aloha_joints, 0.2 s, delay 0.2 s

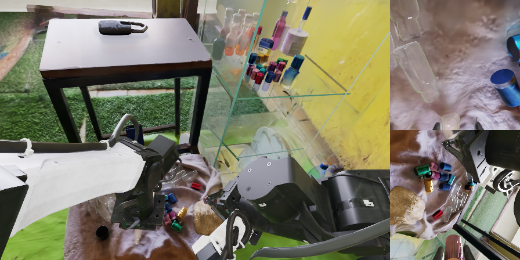R joints 64 71 47 -25 19 -75, 193 -33 156, 56 41 -72, 51 51 69, 15. L joints -42 104 62 -47 0 -28, 230 107 23, 0 0 -100, -23 -97 0, 28. Camera 6 95 568, 66 -23 -71, -22 -97 12
[-0.725, 1.822, 1.077, -0.827, 0.007, -0.484, 0.30, 1.124, 1.239, 0.812, -0.443, 0.338, -1.309, 0.17]

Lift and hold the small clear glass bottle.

[-0.725, 1.828, 1.039, -0.817, 0.008, -0.485, 0.00, 1.124, 1.239, 0.812, -0.443, 0.338, -1.309, 0.00]
